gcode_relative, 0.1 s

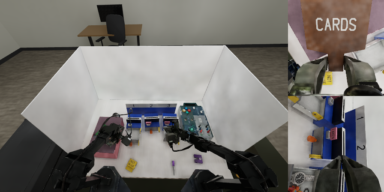R 317 -76 224, 57 67 -48, 61 6 79, 0. L 246 272 173, 8 17 -98, 88 -47 -1, 30. Camera -123 36 1010, 69 4 -72, 3 -100 -3

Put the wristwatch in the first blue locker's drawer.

T1 G91 G1 X2.7 Y-9.0 Z-0.2 A1.7 B3.0 C-5.6 S12.6
T2 G91 G1 X10.8 Y11.1 Z-4.8 A-1.9 B0.5 C3.6 S15.5
